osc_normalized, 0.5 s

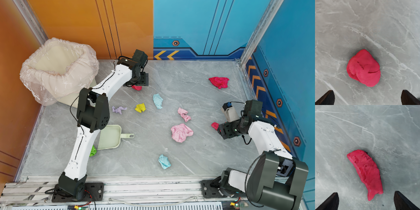R 250 -346 61, 38 13 -91, 31 -95 0, 71. L 528 79 67, 42 -1 -91, 0 -100 0, 83. Camera -110 1 851, 53 -3 -85, -3 -100 2

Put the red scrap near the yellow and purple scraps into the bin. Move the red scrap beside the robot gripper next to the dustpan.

[0.005, 0.001, 0.000, 0.004, -0.006, -0.001, -0.55, 0.004, -0.001, 0.003, 0.000, 0.000, 0.000, -0.79]
